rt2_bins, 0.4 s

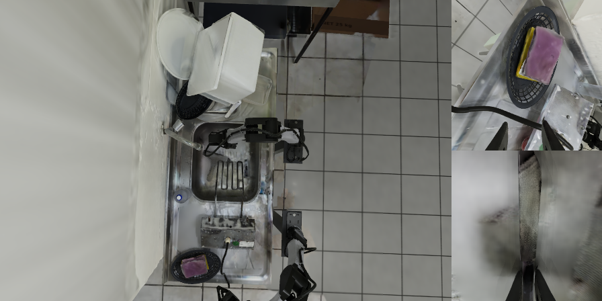R 321 -240 17, -6 -16 -98, -2 -99 16, 11. L 346 460 264, 57 -35 -75, 45 -63 63, 32. Camera 345 -62 1480, 0 -8 -100, -100 -4 0

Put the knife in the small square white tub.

0 129 128 128 128 129 128 255 128 128 128 128 129 127 166
